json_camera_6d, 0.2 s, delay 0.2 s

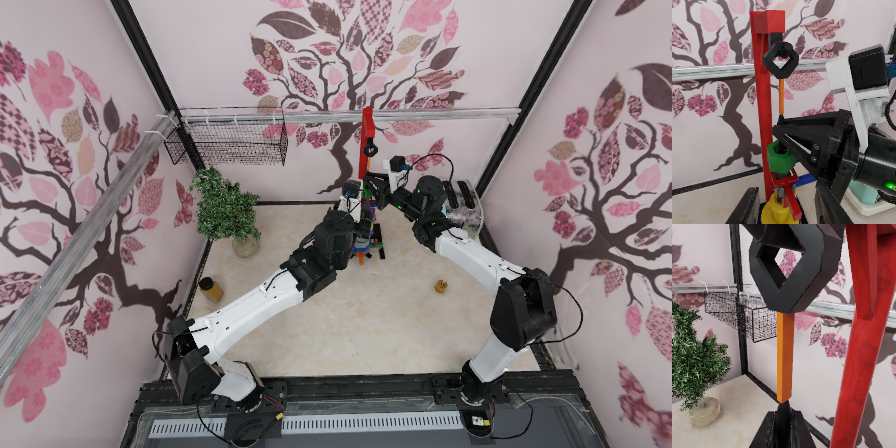R 94 -131 770, -73 -57 38, 68 -57 46, 7. L 55 -58 670, 31 -71 64, 95 24 -20, 35. Camera 894, -1 -65 -76
{"right": {"position": [0.094, -0.131, 0.770], "rotation": [0.043, -0.594, -0.803, 0.681, -0.571, 0.459], "gripper": 0.007}, "left": {"position": [0.055, -0.058, 0.670], "rotation": [0.011, -0.667, -0.745, 0.950, 0.239, -0.200], "gripper": 0.035}}

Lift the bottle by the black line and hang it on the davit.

{"right": {"position": [0.092, -0.115, 0.795], "rotation": [-0.002, -0.671, -0.741, 0.679, -0.545, 0.492], "gripper": 0.033}, "left": {"position": [0.056, -0.058, 0.670], "rotation": [0.012, -0.668, -0.744, 0.950, 0.239, -0.199], "gripper": 0.035}}
